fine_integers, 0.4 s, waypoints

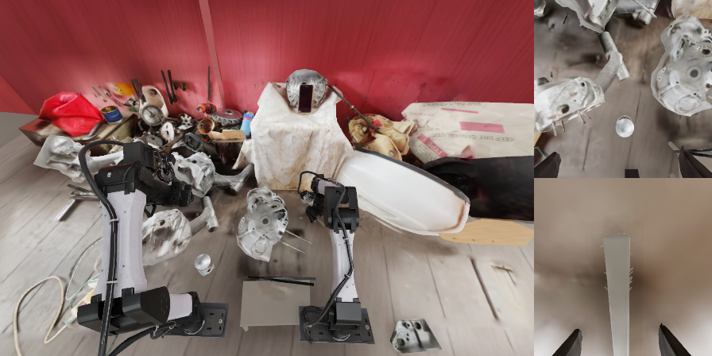R 465 -232 14, -1 -1 -100, 62 -79 0, 57. L 271 276 417, 48 -1 -88, 0 -100 1, 92. Camera -124 -36 943, 68 5 -74, 4 -100 -3
46537,-23201,1392,29612,10235,-192,5722,27059,27625,41721,30319,6,7712,9180

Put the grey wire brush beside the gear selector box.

46303,-23227,275,29751,10165,-416,4996,27062,27622,41738,30317,-1,7722,9180
